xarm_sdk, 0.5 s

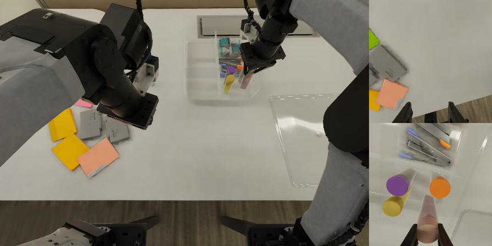R 448 -166 110, 10 2 -100, 23 -97 0, 25. L 268 130 162, 15 -5 -99, -35 -94 0, 43. Camera 82 27 541, 41 1 -91, 0 -100 -1
right.set_servo_cartesian([447.8, -165.7, 109.9, 179.9, -5.6, 13.1])
right.set_gripper_position(226)
left.set_servo_cartesian([268.3, 130.4, 162.3, -179.8, -9.0, -20.5])
left.set_gripper_position(391)

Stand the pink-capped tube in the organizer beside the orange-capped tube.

right.set_servo_cartesian([453.1, -169.6, 90.0, 179.6, -9.3, 13.0])
right.set_gripper_position(0)
left.set_servo_cartesian([268.4, 130.6, 162.3, -179.8, -9.0, -20.6])
left.set_gripper_position(400)
